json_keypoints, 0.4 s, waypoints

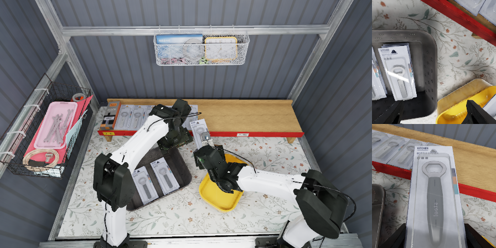R 350 -35 153, 86 11 -50, 19 -98 11, 68. L 352 88 172, 15 -9 -98, 39 -91 14, 83. Camera -107 54 902, 62 -1 -78, -2 -100 -1
{"right": {"points": [246.9, -48.0, 213.3, 341.6, 7.8, 148.1, 358.1, -77.8, 157.8]}, "left": {"points": [333.9, 98.5, 290.1, 372.2, 40.8, 179.4, 331.8, 134.5, 164.6]}}

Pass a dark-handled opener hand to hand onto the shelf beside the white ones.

{"right": {"points": [373.8, -67.2, 258.0, 462.1, -31.5, 176.3, 462.4, -105.4, 177.6]}, "left": {"points": [313.9, 146.1, 240.0, 361.0, 110.8, 123.2, 313.1, 203.4, 122.4]}}
